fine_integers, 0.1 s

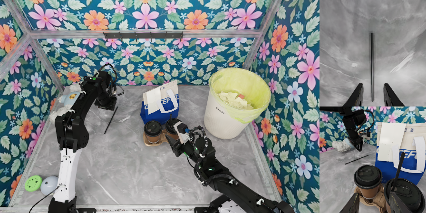R 288 -115 197, 75 64 -17, 65 -76 0, 44. L 517 210 84, 18 -5 -98, -25 -97 1, 31. Camera -113 -57 895, 62 -1 -78, -1 -100 0
28798,-11470,19742,-19885,-7258,-16646,4428,51742,21027,8391,30731,-3888,2939,3110

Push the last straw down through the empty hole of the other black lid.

28797,-11470,19741,-19887,-7248,-16666,4474,51171,21231,5956,30933,-3767,2132,3033
